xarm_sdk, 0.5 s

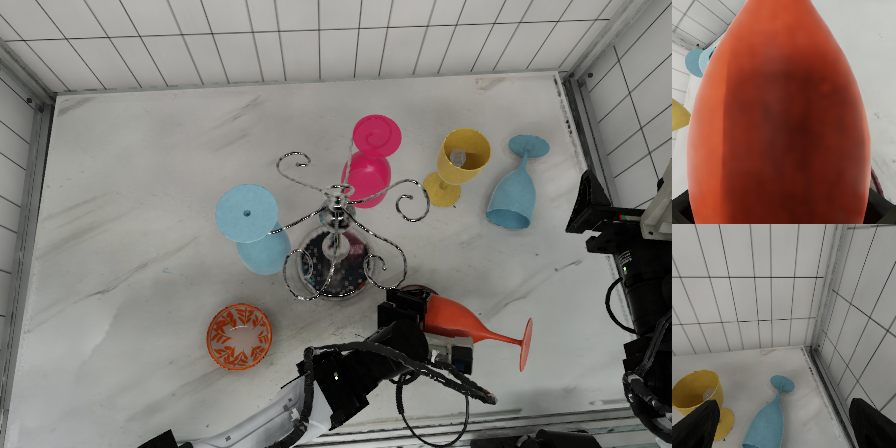R 357 -369 310, 97 -18 -19, -17 -98 5, 92. L 232 -139 91, 43 -68 -60, -81 1 -59, 80. Camera 162 26 802, 32 -5 -95, -8 -100 2
right.set_servo_cartesian([357.0, -368.9, 310.1, 165.5, -78.9, 4.3])
right.set_gripper_position(850)
left.set_servo_cartesian([232.4, -139.2, 91.0, -135.1, -32.8, -119.3])
left.set_gripper_position(742)

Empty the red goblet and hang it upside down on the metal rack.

right.set_servo_cartesian([357.0, -368.9, 310.0, 165.9, -78.8, 4.0])
left.set_servo_cartesian([232.2, -135.3, 75.9, -148.6, -51.9, -105.5])
left.set_gripper_position(682)
